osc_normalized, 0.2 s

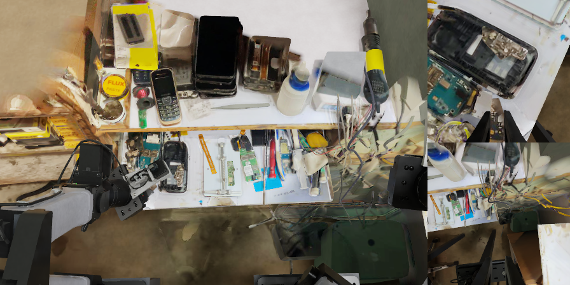R 181 -305 336, 41 -5 -91, -13 -99 0, 16. L 228 124 16, 23 -44 -87, -89 -45 -1, 17. Camera 58 -25 877, 31 -1 -95, -2 -100 0

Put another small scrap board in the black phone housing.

[0.000, 0.000, 0.000, 0.000, 0.000, 0.000, 0.65, -0.028, 0.015, 0.095, -0.002, -0.045, 0.093, 0.75]
